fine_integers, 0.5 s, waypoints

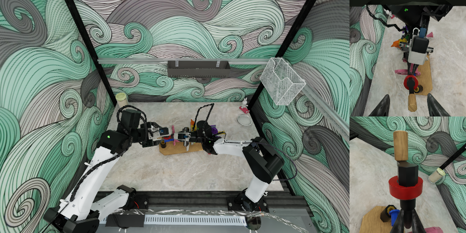R 304 84 180, 18 97 -19, 83 -5 55, 12. L 237 136 301, 46 -65 -61, -86 -15 -49, 54. Camera -132 66 861, 65 1 -76, 1 -100 0
30440,8425,17966,-11502,-17551,-16039,1151,23657,13642,30055,18720,-19605,13264,5389

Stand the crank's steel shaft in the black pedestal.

29860,6818,20766,-10849,-16948,-17254,0,24059,13447,28855,18631,-19775,13634,5334
